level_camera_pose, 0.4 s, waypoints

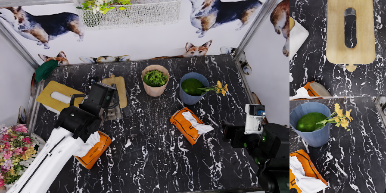R 316 606 211, 0 59 81, 100 0 0, 89. L -167 618 280, -10 82 56, 99 0 17, 87. Camera 843, -1 88 47, 100 2 0
R579651303500559581600500500089 L458655320490582556599500517087

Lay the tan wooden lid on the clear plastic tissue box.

R579651303501558581600499500089 L458655320491583555599501515088
